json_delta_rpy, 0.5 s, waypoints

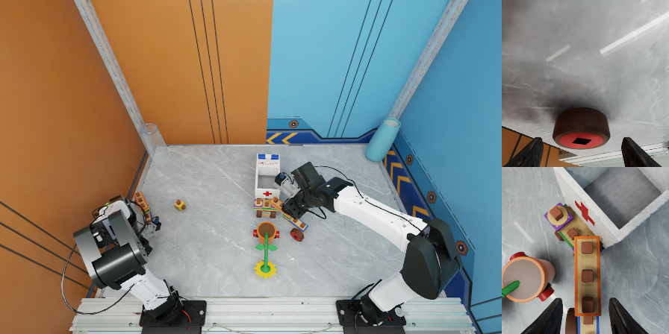R 307 -71 141, 35 34 -87, 73 -68 2, 45. L 172 475 30, -25 15 -96, -55 -84 1, 75. Camera -135 58 871, 65 1 -76, 0 -100 -1

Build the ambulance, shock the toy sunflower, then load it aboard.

{"right": {"position": {"x": -0.2, "y": -0.3, "z": -0.1}, "rotation": {"roll": 0.0, "pitch": 0.1, "yaw": -0.2}, "grip": 0.49}, "left": {"position": {"x": 1.6, "y": 0.6, "z": -10.8}, "rotation": {"roll": -1.1, "pitch": -0.7, "yaw": 0.2}}}
